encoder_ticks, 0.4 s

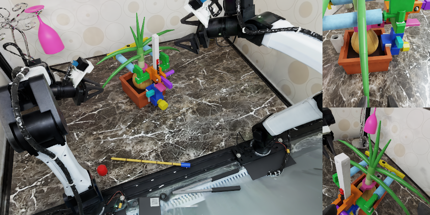R joints 18 69 68 -21 -30 -25, 330 -109 336, 60 73 -32, 80 -56 21, 94. L joints 6 99 70 -50 64 79, 346 196 170, 19 -88 -43, -98 -20 -1, 24. Camera -237 166 730, 59 -21 -78, -34 -94 0
2251,2834,2817,1812,1703,1760,94,2117,3173,2844,1475,2781,2947,24

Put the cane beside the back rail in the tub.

2252,2860,2858,1799,1737,1865,95,2038,3039,2748,1433,2677,2970,25
